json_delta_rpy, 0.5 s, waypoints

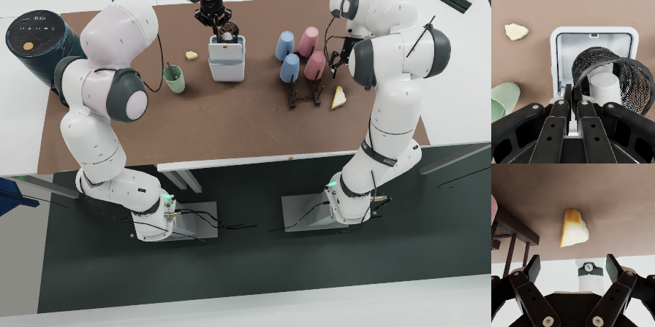R 411 -421 78, -69 16 -71, -23 -97 0, 87. L 568 83 230, 0 0 -100, -9 -100 0, 6. Camera -221 28 1098, 29 -2 -96, -8 -100 -1

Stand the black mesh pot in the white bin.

{"right": {"position": {"x": 0.0, "y": 0.1, "z": 0.1}, "grip": 1.00}, "left": {"position": {"x": -0.9, "y": -3.2, "z": -67.9}, "grip": 0.00}}
